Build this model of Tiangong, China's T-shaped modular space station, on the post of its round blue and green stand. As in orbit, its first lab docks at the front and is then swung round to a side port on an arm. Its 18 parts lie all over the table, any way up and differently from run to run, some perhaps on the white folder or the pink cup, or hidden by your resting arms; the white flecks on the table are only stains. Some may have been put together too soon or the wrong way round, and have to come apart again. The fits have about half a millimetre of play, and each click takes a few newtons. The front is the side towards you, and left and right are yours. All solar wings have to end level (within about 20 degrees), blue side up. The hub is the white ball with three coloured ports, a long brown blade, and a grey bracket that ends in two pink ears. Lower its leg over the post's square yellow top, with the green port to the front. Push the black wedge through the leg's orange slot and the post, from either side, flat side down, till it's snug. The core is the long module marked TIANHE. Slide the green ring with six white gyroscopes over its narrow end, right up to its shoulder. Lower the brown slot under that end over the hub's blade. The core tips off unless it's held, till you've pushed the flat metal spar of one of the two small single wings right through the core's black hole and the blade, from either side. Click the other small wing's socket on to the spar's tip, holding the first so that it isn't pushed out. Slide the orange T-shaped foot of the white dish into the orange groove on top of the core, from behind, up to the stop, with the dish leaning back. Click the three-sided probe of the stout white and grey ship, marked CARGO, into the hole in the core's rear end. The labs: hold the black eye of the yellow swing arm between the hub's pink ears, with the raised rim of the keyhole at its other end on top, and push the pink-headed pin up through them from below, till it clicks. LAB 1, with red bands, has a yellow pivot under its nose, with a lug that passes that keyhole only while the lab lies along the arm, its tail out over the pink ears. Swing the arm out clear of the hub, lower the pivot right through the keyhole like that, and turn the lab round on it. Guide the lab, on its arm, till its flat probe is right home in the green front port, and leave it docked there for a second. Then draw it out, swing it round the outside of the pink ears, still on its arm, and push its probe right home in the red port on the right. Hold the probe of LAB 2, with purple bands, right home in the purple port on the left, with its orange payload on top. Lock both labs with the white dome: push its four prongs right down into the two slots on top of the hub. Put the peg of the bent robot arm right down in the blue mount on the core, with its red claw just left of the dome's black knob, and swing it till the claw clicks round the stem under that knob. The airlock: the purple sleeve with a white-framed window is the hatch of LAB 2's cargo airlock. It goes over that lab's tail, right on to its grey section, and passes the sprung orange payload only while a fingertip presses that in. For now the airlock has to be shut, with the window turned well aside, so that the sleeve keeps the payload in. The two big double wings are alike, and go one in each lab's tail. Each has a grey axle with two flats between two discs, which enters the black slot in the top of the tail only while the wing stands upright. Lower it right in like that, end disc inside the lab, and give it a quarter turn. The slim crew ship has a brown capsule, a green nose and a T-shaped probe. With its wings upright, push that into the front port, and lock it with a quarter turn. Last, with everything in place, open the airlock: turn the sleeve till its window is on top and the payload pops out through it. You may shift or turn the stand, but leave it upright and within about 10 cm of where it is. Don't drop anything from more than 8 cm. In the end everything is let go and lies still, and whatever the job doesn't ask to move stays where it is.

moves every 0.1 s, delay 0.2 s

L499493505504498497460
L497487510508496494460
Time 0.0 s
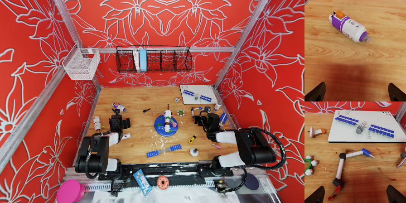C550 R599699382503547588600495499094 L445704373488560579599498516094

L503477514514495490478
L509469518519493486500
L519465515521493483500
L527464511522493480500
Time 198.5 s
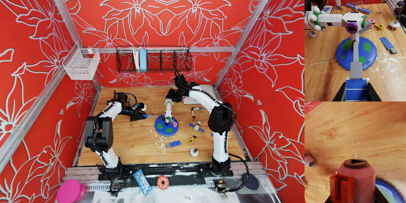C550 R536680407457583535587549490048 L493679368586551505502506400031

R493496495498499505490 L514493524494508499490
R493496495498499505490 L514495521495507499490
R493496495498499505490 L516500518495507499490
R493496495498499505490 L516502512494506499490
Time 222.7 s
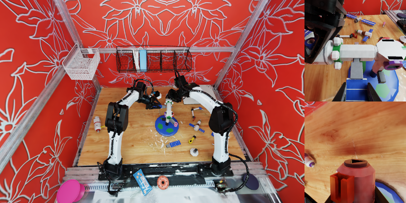C550 R536680407457582537587549493048 L519678387588546491491499400031

R498504493497501502490 L507498500503499502490
R497506490495501502490 L504498500503499502490
R497507488495501502490 L502498500503499502490
R498508488493501504490 L503497500503499502490
R499509488492501506490 L503498500502499502490
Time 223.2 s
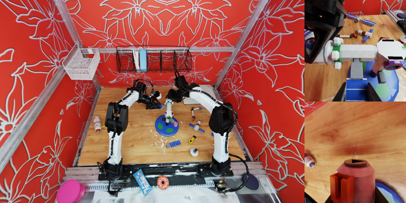C550 R536680407456582537587549493048 L519678387588546492491499400031

R498508489492501506490 L504497499502499502490
R499508490492501506490 L506498498503500502490
R499508490493501502490 L506498498503500502490
R498507490495501500490 L506498498503500502490
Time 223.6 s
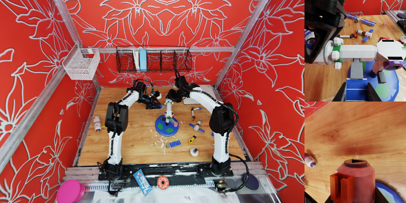C550 R536680407455581538586550493048 L519678387588546492491499400031

R499507489496501497490 L506498498503500502490
R499506489497502495490 L506498498503500502490
R499506488497502495490 L506498498503500502490
R499506487496502495490 L506498498503500502490
R499507487495501499490 L506498498503500502490
R499507487494501501490 L506498498503500503490
R499507488494501501490 L506498498503500503490
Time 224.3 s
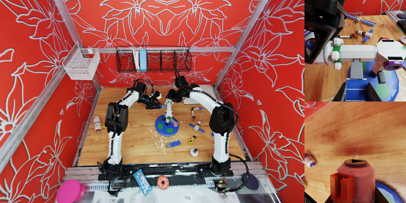C550 R536680407456581538586550493048 L519678387588546492491499400031

R499508489494501501490 L507498498503500503490
R499508489494501501490 L507498498503500503490
R499507489494501501490 L506498498503500503490
R499507489494501501490 L506498498503500503490
R499507489494501501490 L507498498503500503490
R499507489494501501490 L507498498503500503490
R499507489494501501490 L507498498503500503490
R499507489494501501490 L506498498503500503490
R499507489494501501490 L506498498503500503490
R499507489494501501490 L508499498503500503490
R499507489494501501490 L511499499504501503490
R499507489494501501490 L510499499504501503490
R499507488494501501490 L510499499504501503490
R499507489494501501490 L510499499504501503490
R499507489494501501490 L510499499504501503490
R499507489494501501490 L510499499504501503490
R499507489494501501490 L510499499504501503490
R499507488494501501490 L510499499504501503490
R499507489494501501490 L510499499504501503490
R497505484493501502490 L506499499503500502490
R494504481492501503490 L503499500503499502490
R493503480492501503490 L502498500503499502490
R494502480493502500490 L502499500502499502490
R496502481495502497490 L503499500502499502490
R496502480495502497490 L504498499502499502490
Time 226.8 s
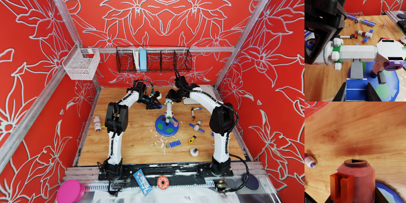C550 R536680407456581538586550493048 L519678387589546492491499400031

R496502479494502497490 L506498498
R496503479493502501490 L506499498503500502490
R495503479491501504490 L506498498503500502490
R495504480490501506490 L506498498503500502490
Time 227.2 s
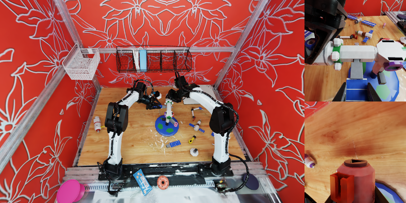C550 R536680407456581539586550493048 L519678387589545492491499400031

R495504481489500508490 L506498498503500502490
R495504482489500508490 L506499498503500502490
R495504483489500508490 L506499498503500502490
R494503482491500504490 L506499498503500502490
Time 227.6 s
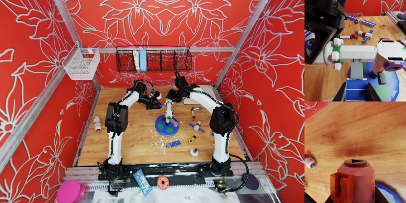C550 R536680407456581539586550493048 L519678387589545492492499400031

R494503482492500502490 L506499498502500502490
R494503481492500502490 L506499498502500502490
R494503480492501502490 L506499498502500502490
R494503481492501502490 L506499498502500502490
R494503481492501502490 L506499498502500502490
R494503480492501502490 L506499498502500502490
R494503481492501502490 L506499498502500502490
R494503481492501502490 L506499498502500502490
R494503481492501502490 L506499498502500502490
R495503481492501502490 L506499498502500502490
R494503481492501502490 L506499498502500502490
R494503481492501502490 L507499499503501502490
R495503481492501502490 L507499500503501502490
R495503481492501502490 L507499500503501502490
R494503481492501502490 L507499500503501502490
R494503481492501502490 L507499500503501502490
R494503481492501502490 L507499500503501502490
R495503481492501502490 L507499500503501502490
R494503481492501502490 L507499500503501502490
R494503480492501502490 L507499500503501502490
R494503481492501502490 L507499500503501502490
R494503481492501502490 L505495501504501502490
R494503481492501502490 L504491501504501501490
R494503481492501502490 L502488502505501500490
R494503480492501502490 L501484502505501500490
R495503481492501502490 L500481502505500499490
R495503481492501502490 L499477502506500498490
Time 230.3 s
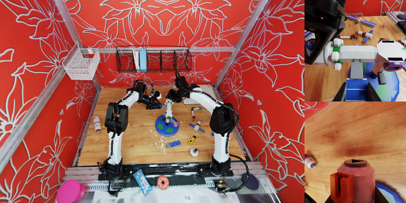C550 R536680407456581539586551493048 L519678387589545492492499400031

R495504481491501502490 L499478502506500498490
R495504481492501502490 L499478502506501498490
R495503481492501502490 L502478501506501498490
R495503481492501502490 L505478500506501498490
R496504481491501501490 L505478500506501498490
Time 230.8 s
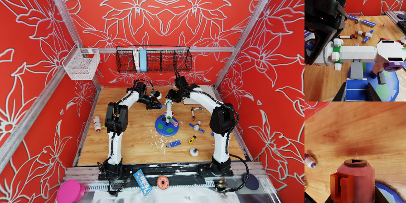C550 R536680407455581539586551493048 L519678387589546492492499400031

R496504481491501501490 L507478500506501498490
R496503481491501501490 L508478500506501498490
R496503481491501501490 L508478500506501498490
R496504481491501501490 L508478500506501498490
R496503481491501502490 L508478500506501498490
R496504481491501501490 L508478500506501498490
R496504481491501501490 L508478500506501498490
R496503481492501501490 L508478500506501498490
R496504481491501501490 L508478500506501498490
R496504481491501502490 L508478500506501498490
R496504481491501501490 L507481500506501498490
R496504481491501501490 L506484500506501498490
R496504481491501501490 L504486500505500499490
R496503481491501501490 L503489501505500499490
R496503481491501501490 L502492501504500500490
R496503481491501502490 L501495501504500500490
R496503481491501502490 L500497501503499501490
R496503481491501501490 L499500501503499501490
R496504481492501501490 L499500501503499501490
R496504481492501502490 L499499501503499501490
R496503481492501502490 L502499500502499502490
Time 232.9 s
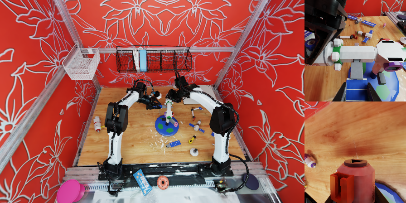C550 R536680407455581539586551493048 L519678387589545492492499400031

R495504481492501502490 L505499499
R495504481492501502490 L506499499
R495504481492501502490 L508499499
R495503481492501502490 L510499499
